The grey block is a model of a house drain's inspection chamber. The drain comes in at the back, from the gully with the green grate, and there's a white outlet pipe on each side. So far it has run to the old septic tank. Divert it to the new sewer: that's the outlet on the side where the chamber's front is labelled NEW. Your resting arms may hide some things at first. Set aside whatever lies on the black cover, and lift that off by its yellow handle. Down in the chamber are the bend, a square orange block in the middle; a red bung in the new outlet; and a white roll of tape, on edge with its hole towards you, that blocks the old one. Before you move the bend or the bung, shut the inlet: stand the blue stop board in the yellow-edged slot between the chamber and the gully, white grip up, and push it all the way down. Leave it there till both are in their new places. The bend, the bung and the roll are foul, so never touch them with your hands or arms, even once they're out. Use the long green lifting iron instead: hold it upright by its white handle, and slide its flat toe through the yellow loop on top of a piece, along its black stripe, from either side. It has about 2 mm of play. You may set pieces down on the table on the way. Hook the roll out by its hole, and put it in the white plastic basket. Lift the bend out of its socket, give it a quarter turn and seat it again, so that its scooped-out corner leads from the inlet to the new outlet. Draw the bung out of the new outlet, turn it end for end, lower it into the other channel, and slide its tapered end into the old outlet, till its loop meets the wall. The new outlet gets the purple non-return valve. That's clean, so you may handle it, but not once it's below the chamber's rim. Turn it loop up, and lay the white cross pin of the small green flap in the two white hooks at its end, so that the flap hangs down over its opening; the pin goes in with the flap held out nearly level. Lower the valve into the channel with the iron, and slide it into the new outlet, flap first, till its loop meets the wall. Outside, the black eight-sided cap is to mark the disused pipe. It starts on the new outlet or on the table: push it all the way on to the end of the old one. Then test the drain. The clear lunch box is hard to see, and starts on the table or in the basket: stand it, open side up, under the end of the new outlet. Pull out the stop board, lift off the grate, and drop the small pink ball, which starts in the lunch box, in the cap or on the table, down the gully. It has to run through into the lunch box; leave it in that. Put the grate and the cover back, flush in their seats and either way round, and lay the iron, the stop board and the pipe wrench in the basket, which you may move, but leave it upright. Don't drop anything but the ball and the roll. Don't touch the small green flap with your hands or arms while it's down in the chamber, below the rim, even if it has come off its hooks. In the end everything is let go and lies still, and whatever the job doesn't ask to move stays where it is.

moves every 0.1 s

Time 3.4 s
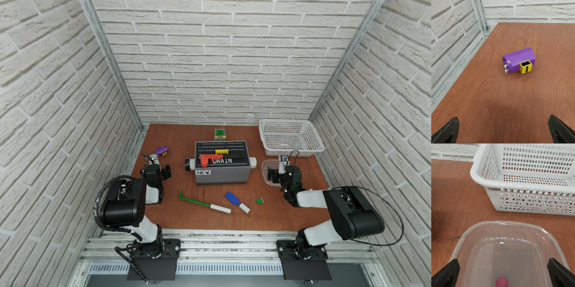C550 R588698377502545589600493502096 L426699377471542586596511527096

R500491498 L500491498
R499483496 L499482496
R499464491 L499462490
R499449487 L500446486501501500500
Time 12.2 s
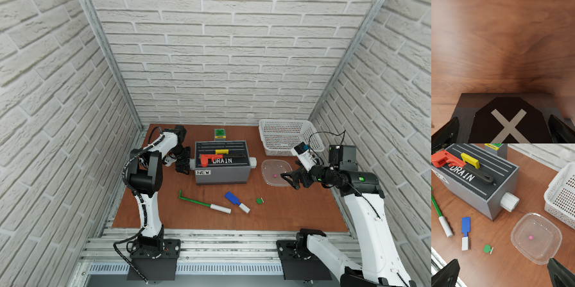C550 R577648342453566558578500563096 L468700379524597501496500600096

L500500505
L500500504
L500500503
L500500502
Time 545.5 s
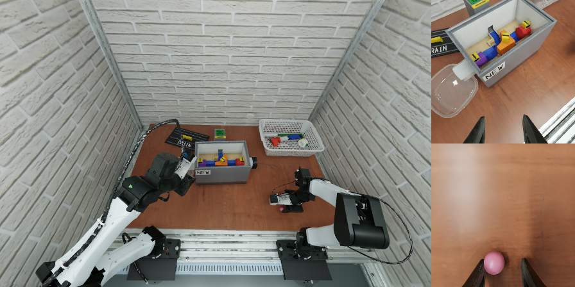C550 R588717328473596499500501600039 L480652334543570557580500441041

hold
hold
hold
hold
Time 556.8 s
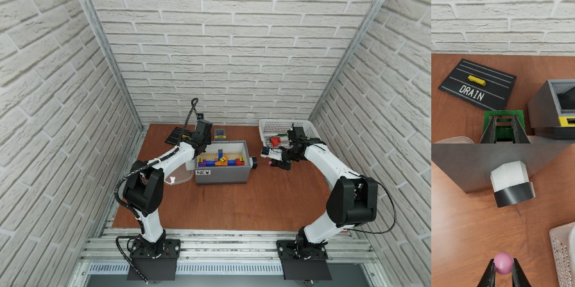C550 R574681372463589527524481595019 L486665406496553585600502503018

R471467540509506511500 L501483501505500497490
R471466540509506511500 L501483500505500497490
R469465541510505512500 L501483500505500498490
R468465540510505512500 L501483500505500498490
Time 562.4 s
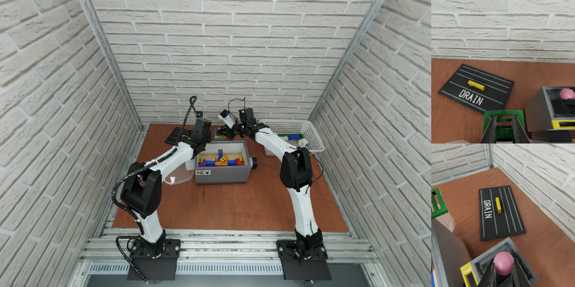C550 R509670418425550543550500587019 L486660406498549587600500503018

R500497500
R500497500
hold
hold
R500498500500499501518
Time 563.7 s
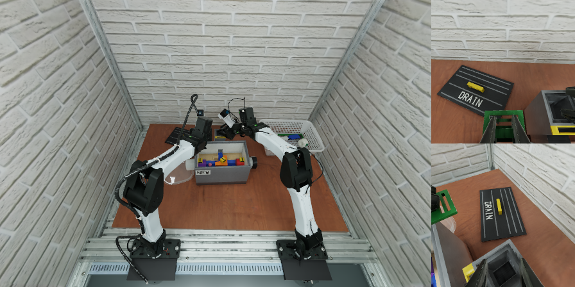C550 R509669418424549543549500587036 L488660409497550587600501503018

R512453492503501501500 L520490507
R523438490504502501500 L522490506499499501490
R532429492505504501500 L523493506
R547447503505510501500 L523503507498498502490
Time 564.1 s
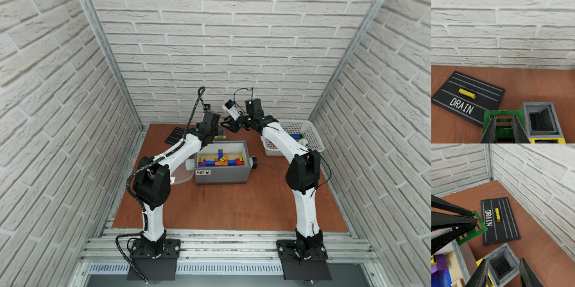C550 R515650416424544548552497586036 L496655413498549587600500502018

R555470514503515500500 L524510507497498503490
R554492517500517499500 L524514506497498503490
R550504517498517498500 L524515505497498503490
R544506513498516498500 L524515504497498502490
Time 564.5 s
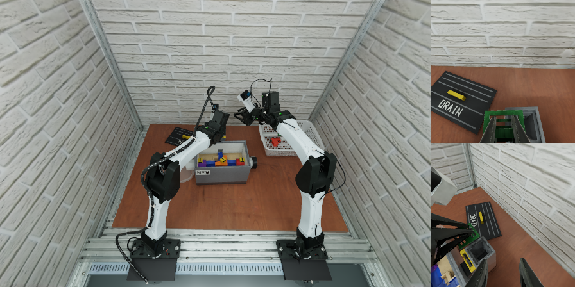C550 R531641419431542559563495578036 L505658417498551586600501502018

R541499511500515499500 L525514504497498502490
R542493509501515500500 L522513505500498500490
R543490508503516500500 L519513507502499499490
R544492507503516500500 L508517502
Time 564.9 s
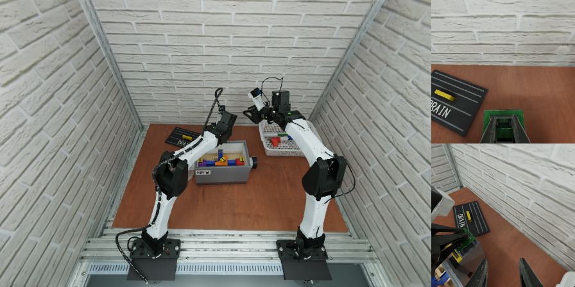C550 R543637420438541567572494569036 L512663419499552585600501501018

R545495506502517500500 L502518499502498499490
R544497505502517500500 L499512497503498499490
R543499504502517500500 L498508495503498499490
R541501500502517501500 L499498497504498499490
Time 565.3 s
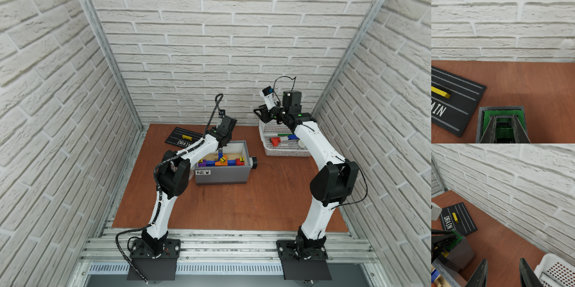C550 R556634419448539576581493559036 L512669419498553585600501501018

R541502498502517501500 L499492497504498498490
R540504495502518501500 L500491497504499498490
R539505493502518501500 L499492496503499499490
R534510488503518502500 L499491495
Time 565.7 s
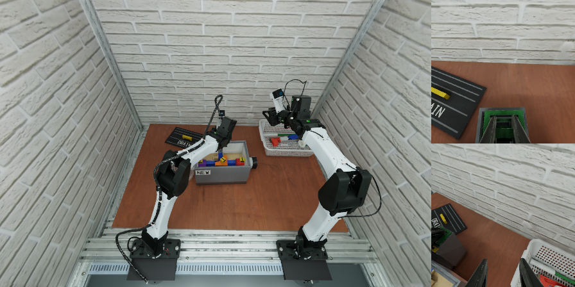C550 R566634414458538582588494547036 L512669419498551586600500503018

R530513484503517502500 L500490496
R520516481503515502500 L501490497
R512516480503514502500 L499492499
R505517480503512503500 L498497500
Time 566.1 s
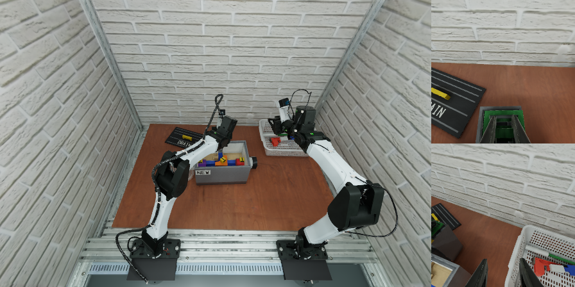C550 R571639405467537587593496537036 L513666418498550587600499502018

R500518479503510503500
R495518479504508503500 L499503500
R494517480504507503500 L499503500
R491516480504506503500 L499502501
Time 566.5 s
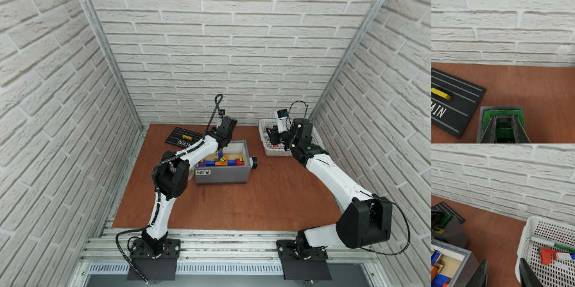C550 R567644395469535588594498534036 L512666418498550587600500502018

R489514480504505503500 L499502501
R488516482503504502500
R487519483502503502500
R489521490500503501500
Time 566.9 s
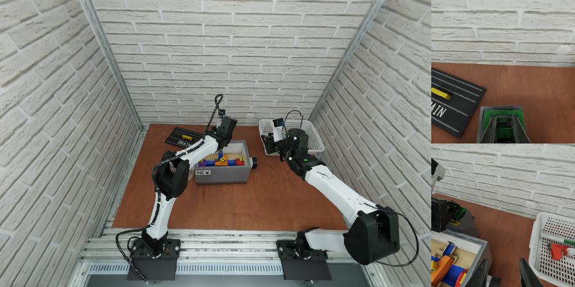C550 R561648387466533588593500536036 L512666418498550587600500502018

R492522495499503501500
R498516501499503500500
R502512504500504500500
R504509505500504500500
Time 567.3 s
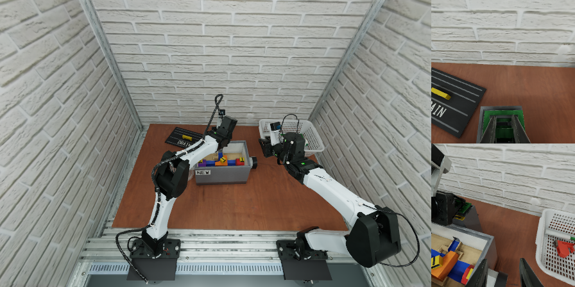C550 R559650385465534587593501537036 L512666418498550587600500502018

R504509505500504500500
R504510504500504499500
R504510504500504499500
R503509504500503499500
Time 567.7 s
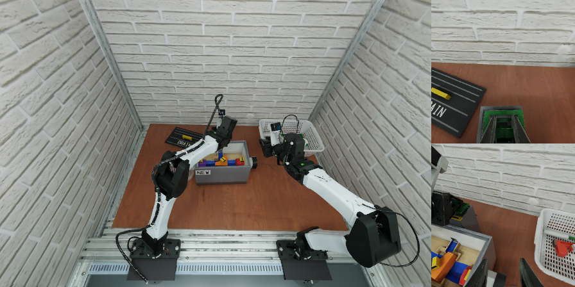C550 R560651385467533588594500535036 L512666418498550587600500502018

R501507503
R500505503
R499505502
R500504501
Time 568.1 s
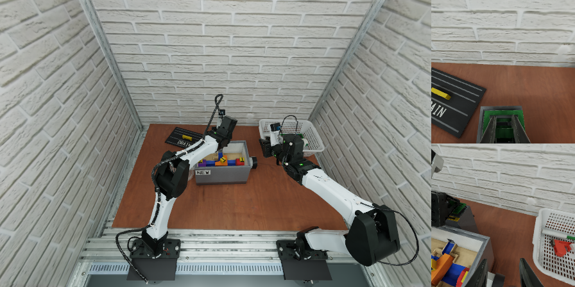C550 R560652386468533589594500534036 L512666418498550587600500502018

R499503500
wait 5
L497497501501500499490
L494493502502500499490
L494493502
L494494502503500498490
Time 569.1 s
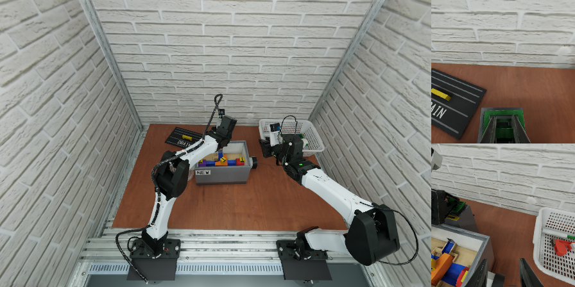C550 R560652386468533589594500534036 L512666418498549587600499503018

L495495501
L497494500
L500499500501501500490
L502507500500501500490
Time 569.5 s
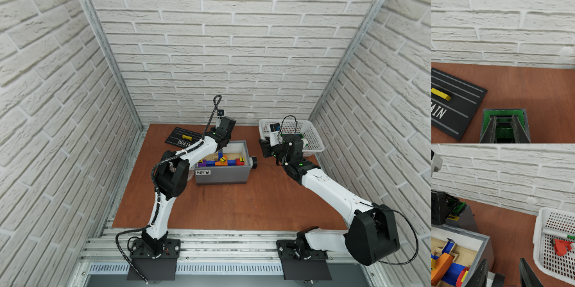C550 R560652386468533589594500534036 L511667419498549587600499503018

L502510499
L502512499
L501513499
L501512500
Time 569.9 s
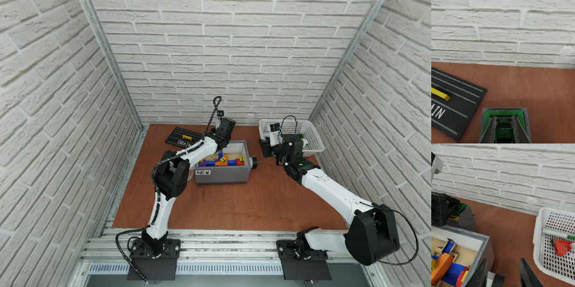C550 R560652386468533589594500534036 L511669419498548587600498503018

L501510500
L501510500
L501509499
L500510499
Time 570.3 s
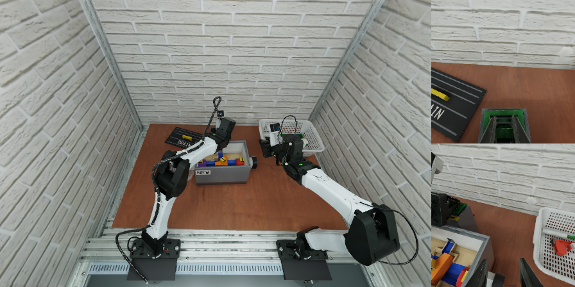C550 R560652386468533589594500534036 L511669419498548588600498503018

L500510499
L500509499
L501507499
L501505500
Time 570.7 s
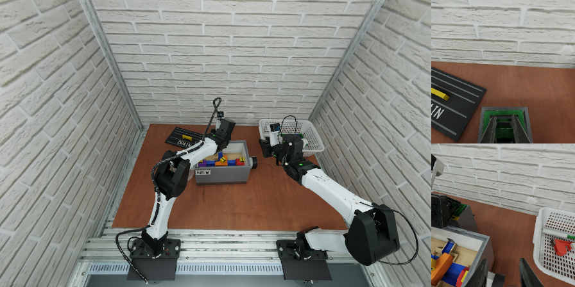C550 R560652386468533589594500534036 L511670419498548588600498503018

L500505500
L500505500
L501505500
L501505500
L500505500
L500505500
L501504500
L501504499
L500503500
L500503500
L500503500
L501503500
L500503500
L500503500
L500502500
L501502500
L500502500
L500502500
L500502500
L501502499
L501502499
L500502500
L499502500
hold
L500502500499500501520
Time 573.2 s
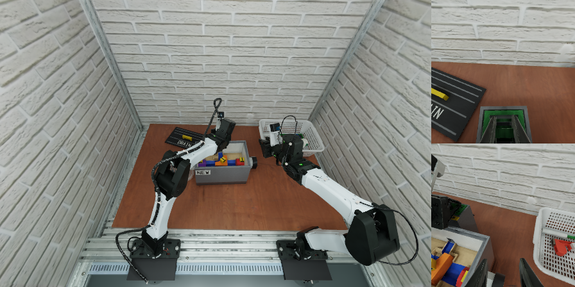C550 R560653386468533589594500534036 L512670419498548588600499503020

L500502500499500501520
L500500500500500501515
L497498498
L496498498
L496498498
L496476492501499500500
L495452486502499498500
